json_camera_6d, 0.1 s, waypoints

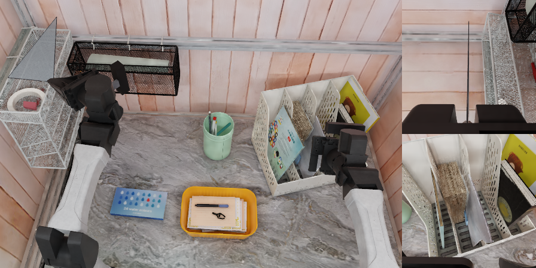R 361 84 1032, 6 -25 97, 100 6 -4, 74. L -372 -128 885, -71 -58 40, -1 57 82, 1. Camera 1134, 0 -57 -82
{"right": {"position": [0.361, 0.084, 1.032], "rotation": [0.052, -0.966, -0.253, 0.997, 0.065, -0.042], "gripper": 0.074}, "left": {"position": [-0.372, -0.128, 0.885], "rotation": [0.702, -0.582, 0.411, -0.008, 0.570, 0.822], "gripper": 0.001}}

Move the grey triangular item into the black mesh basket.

{"right": {"position": [0.361, 0.084, 1.032], "rotation": [0.051, -0.967, -0.251, 0.997, 0.064, -0.042], "gripper": 0.074}, "left": {"position": [-0.339, -0.127, 0.892], "rotation": [0.911, -0.337, 0.237, 0.000, 0.575, 0.818], "gripper": 0.000}}
